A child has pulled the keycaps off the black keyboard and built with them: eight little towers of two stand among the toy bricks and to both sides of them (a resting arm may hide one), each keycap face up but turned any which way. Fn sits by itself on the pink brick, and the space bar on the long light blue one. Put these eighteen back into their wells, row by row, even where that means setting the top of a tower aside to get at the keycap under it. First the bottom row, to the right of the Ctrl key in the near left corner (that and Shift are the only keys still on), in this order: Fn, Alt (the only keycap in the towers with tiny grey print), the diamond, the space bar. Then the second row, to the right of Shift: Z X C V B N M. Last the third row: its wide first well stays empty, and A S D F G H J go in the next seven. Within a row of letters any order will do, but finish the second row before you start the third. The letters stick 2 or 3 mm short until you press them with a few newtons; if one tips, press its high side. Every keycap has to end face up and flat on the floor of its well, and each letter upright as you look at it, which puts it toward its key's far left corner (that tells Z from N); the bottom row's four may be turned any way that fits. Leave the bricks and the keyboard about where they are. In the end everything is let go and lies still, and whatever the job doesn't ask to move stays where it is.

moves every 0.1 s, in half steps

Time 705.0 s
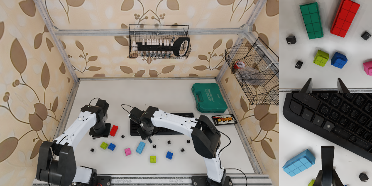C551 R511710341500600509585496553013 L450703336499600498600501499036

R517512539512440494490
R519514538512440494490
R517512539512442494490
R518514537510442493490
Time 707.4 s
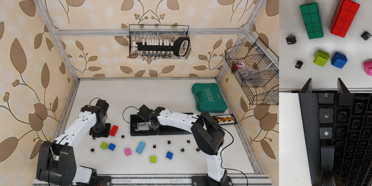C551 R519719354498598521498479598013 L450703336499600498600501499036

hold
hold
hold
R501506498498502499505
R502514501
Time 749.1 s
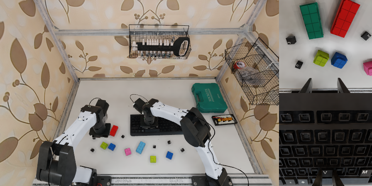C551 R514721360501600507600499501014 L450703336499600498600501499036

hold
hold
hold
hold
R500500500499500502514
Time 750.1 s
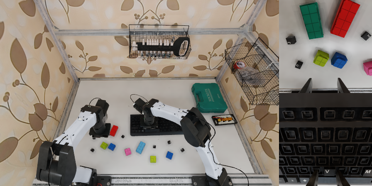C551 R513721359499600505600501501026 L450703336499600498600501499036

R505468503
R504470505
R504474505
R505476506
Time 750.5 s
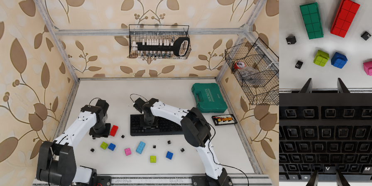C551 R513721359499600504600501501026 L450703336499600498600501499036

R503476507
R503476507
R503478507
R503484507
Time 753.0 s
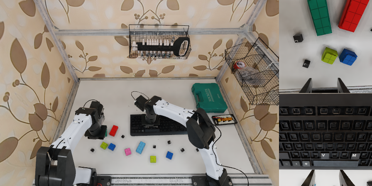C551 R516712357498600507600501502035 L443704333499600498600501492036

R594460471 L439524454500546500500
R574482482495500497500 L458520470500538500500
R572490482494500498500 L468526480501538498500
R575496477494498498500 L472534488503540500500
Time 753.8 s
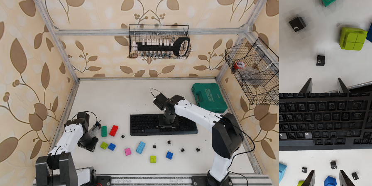C551 R540704351500600505600500500035 L432714324500600496592499462036

R585502470493498500500 L494532505506532499500
R566500480 L495526504504524501500
R563498481 L498518503503516500500
R567502474494498501500 L498508506503508500500
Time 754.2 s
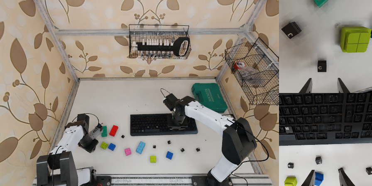C551 R551702348500600505600500499035 L432716324499600498588500453036

R584504464493498500500 L498506503
R566502476494498501500 L498506499
R566502473494496501500 L500506497
R568506470492496501500 L501506496
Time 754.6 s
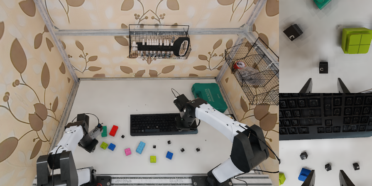C551 R562701345500600505600500498035 L431717325499600499587500451036

R584510461492496501500 L502504497
R565506470492498501500
R558508470492494501500
R550510472492494501500
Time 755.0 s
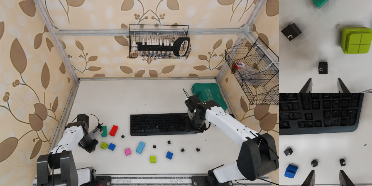C551 R573700342500600504600500497035 L431717325499600498587500451036

R554514469492494501500
R549510473493496503500
R536510477493496503500
R528512478493496503500
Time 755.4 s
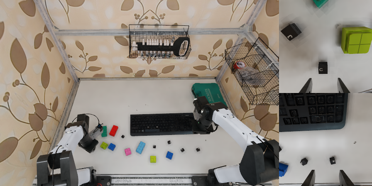C551 R580700340501600504600500497035 L431717325499600498587500451036

R522514479492496501500
R521514481492496501500
R518514481493498503500
R519514479493498503500
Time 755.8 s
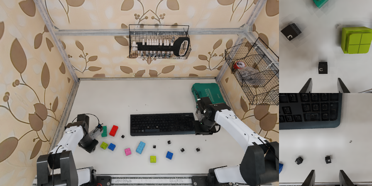C551 R583701339501600503600499498035 L431717325499600498587500451036

R519514479493498503500
R516512484493498503500
R510512485493500503500
R505512486493500503500
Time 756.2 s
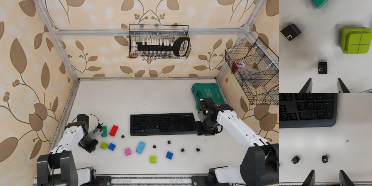C551 R586701338501600503600499499035 L431717325500600498587499451036

R503512485493500503500
R502512484493500503500
R500512486493500503500
R501510488495500504500
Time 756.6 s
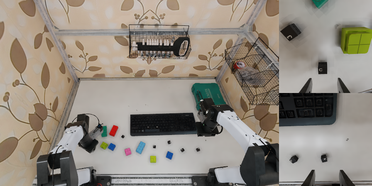C551 R586702337501600502600499499035 L431717325500600498587499451036

R499504494
R500502497
hold
hold
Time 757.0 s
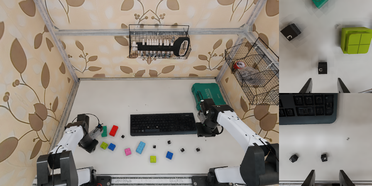C551 R586702337500600501600500499035 L431717325500600498587499451036

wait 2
L497508500
L496514502
L495518504
L494516508
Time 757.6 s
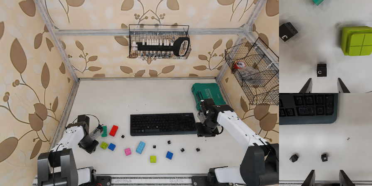C551 R586702337500600501600500499035 L431719324500600497587499451036

L494514508
L495516507
L497516505
L498510506
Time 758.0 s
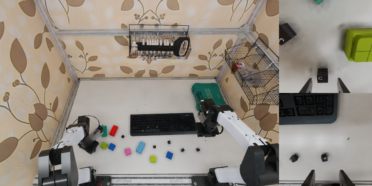C551 R586702337500600501600500499035 L431722324500600497588499452036

L497504508
L497500508
L497500505
L498500503
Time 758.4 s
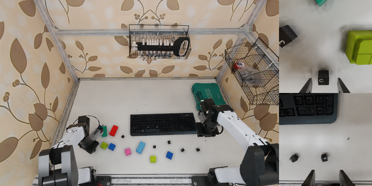C551 R586702337500600501600500499035 L431722325500600498588499452036

hold
hold
hold
L500500500500500500464
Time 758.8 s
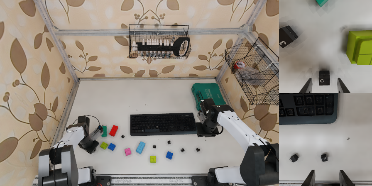C551 R586702337500600501600500499035 L431722325500600498587499451026

L500498500500498500464
L500498500500498500485
L500498500500498500487
L500498500500498500487
L500498500500498500487
L499466502
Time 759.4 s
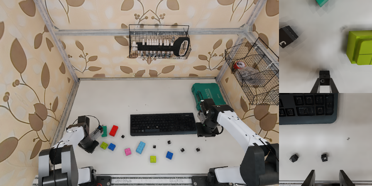C551 R586702337500600501600500499035 L431722325500600498587499451014

L500434503
L499436504
L500456500
L502484487
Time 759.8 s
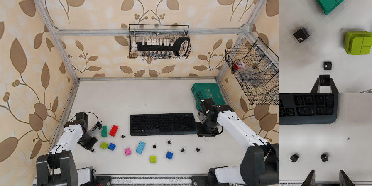C551 R586702337500600501600500499035 L430715327499600500587501452014

L502494487
L502494494
L501492496
L501494498
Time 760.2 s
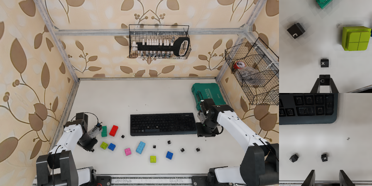C551 R586702337500600501600500499035 L431715325500600497587499452014

L500494503
L499494504
L498494506
L499496504
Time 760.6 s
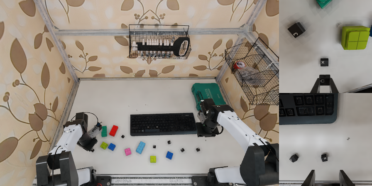C551 R586702337500600501600500499035 L431714325500600498588499452014

hold
hold
hold
L522490511503496502490
L545482520505490503490
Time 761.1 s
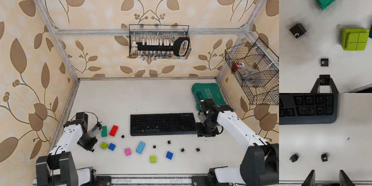C551 R586702337500600501600500499035 L432714326500600499588500453014

L567480530507486505490
L574484533507480505490
L574492533505474506490
L573498532504472508490
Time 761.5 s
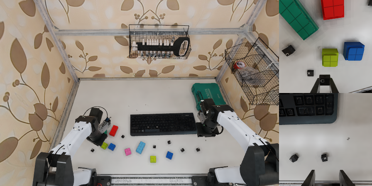C551 R586702337500600501600500499035 L446710331500600503590502455014

L572502537505470511490
L570504540507470510490
L571504545510470510490
L572506547510472510490
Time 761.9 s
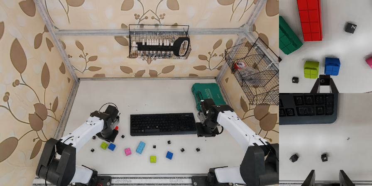C551 R586702337500600501600500499035 L459710335497600503593504464014

L574506548511472508490
L575508550513474509490
L573510549513474509490
L574510548513476509490
